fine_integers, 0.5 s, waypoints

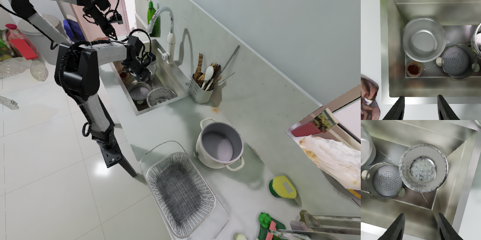R 319 -72 355, 44 9 -90, 26 -96 3, 44. L 282 336 383, 43 -1 -90, -2 -100 0, 43. Camera 101 -679 953, 35 39 -85, 85 -52 11
31871,-7150,35458,-29997,-4105,-7108,4357,28207,33566,38264,30597,-258,6937,4293

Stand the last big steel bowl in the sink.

31238,-7039,35685,-29816,-4269,-6686,4370,28201,33562,38265,30597,-259,6937,4400
